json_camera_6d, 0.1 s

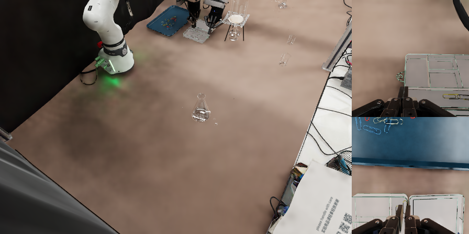R 115 -587 1441, 7 55 83, 56 -71 43, 7. L 209 -526 1398, -30 89 35, -83 -42 36, 2. Camera 900, -7 -56 -82
{"right": {"position": [0.115, -0.587, 1.441], "rotation": [-0.826, -0.435, 0.358, 0.559, -0.709, 0.429], "gripper": 0.007}, "left": {"position": [0.209, -0.526, 1.398], "rotation": [-0.470, 0.185, -0.863, -0.831, -0.424, 0.361], "gripper": 0.002}}

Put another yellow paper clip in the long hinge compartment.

{"right": {"position": [0.114, -0.586, 1.436], "rotation": [-0.826, -0.430, 0.364, 0.559, -0.708, 0.432], "gripper": 0.007}, "left": {"position": [0.209, -0.526, 1.398], "rotation": [-0.472, 0.185, -0.862, -0.829, -0.426, 0.362], "gripper": 0.000}}
